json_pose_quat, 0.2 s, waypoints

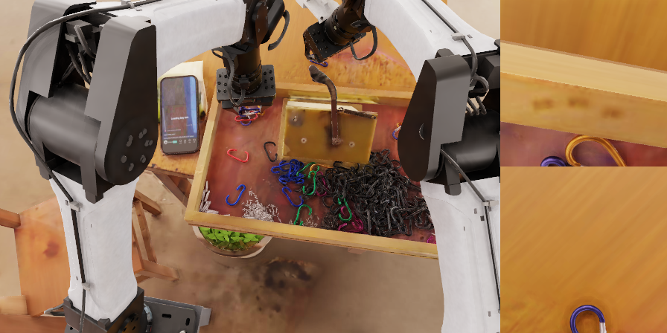R 568 -14 26, 33 32 -89, 66 -75 -2, 46. L 413 109 18, 5 2 -100, 19 -98 -1, 45. Camera 62 7 558, 38 14 -91, 16 -98 -8
{"right": {"position": [0.568, -0.014, 0.026], "rotation": [0.094, -0.910, -0.342, -0.215], "gripper": 0.046}, "left": {"position": [0.413, 0.109, 0.018], "rotation": [0.008, -0.995, -0.097, -0.026], "gripper": 0.045}}

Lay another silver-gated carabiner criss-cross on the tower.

{"right": {"position": [0.569, -0.020, 0.019], "rotation": [0.080, -0.914, -0.337, -0.213], "gripper": 0.045}, "left": {"rotation": [0.008, -0.995, -0.097, -0.025], "gripper": 0.042}}
